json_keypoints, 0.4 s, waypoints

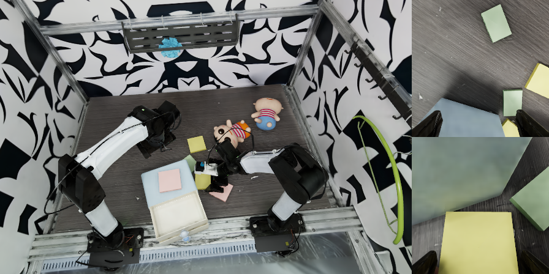R 201 -58 20, 1 63 -77, 100 -6 -3, 88. L 293 129 171, 25 16 -95, 56 -83 0, 78. Camera -170 -38 909, 55 -3 -83, -8 -100 -2
{"right": {"points": [199.1, -133.8, 113.1, 147.2, -54.6, 21.9, 254.5, -61.0, 18.7]}, "left": {"points": [263.1, 109.6, 285.6, 320.5, 88.9, 171.3, 265.3, 169.8, 170.8]}}

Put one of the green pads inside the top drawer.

{"right": {"points": [199.1, -133.9, 113.1, 161.4, -55.5, 21.5, 240.3, -60.2, 19.1]}, "left": {"points": [316.7, 115.7, 260.5, 373.4, 98.9, 145.3, 309.5, 171.8, 144.1]}}
